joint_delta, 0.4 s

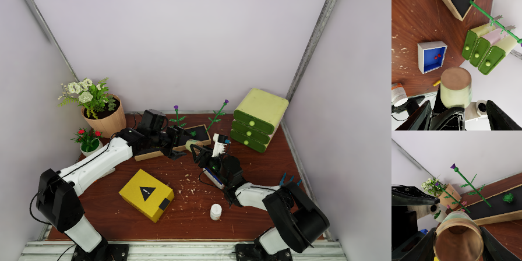R joints 32 86 29 59 -8 44, 352 -61 208, 77 63 -2, 44 -56 -70, 55. L joints -33 97 84 -30 27 -98, 350 -18 231, 28 -74 -61, 68 -30 67, 73. Camera -113 -69 877, 64 2 -77, 0 -100 -2

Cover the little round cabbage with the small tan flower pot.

R500500500499500500494 L490542508532483485501
